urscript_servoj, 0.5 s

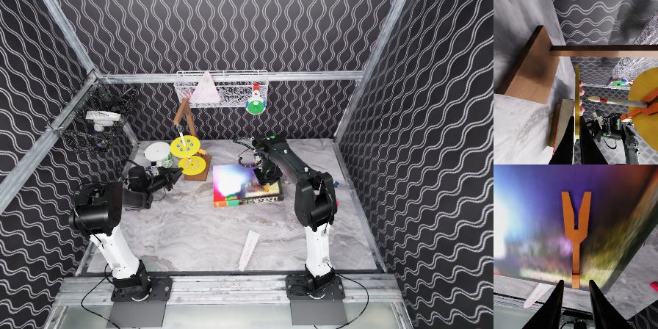R joints 23 118 105 -77 0 2, 366 -149 121, 1 1 -100, 34 -94 -1, 36. L joints 7 110 43 51 51 -79, 448 229 116, 70 -69 -18, 13 -12 98, 5. Camera -126 -70 867, 63 0 -78, -1 -100 -1
servoj([0.4019, 2.0522, 1.8394, -1.3491, -0.0050, 0.0398]) # right
rq_move(152) # right
servoj([0.1220, 1.9217, 0.7557, 0.8920, 0.8837, -1.3782]) # left
rq_move(240) # left

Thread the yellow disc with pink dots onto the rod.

servoj([0.4148, 1.6566, 1.3302, -0.8790, 0.0161, 0.0464]) # right
rq_move(255) # left
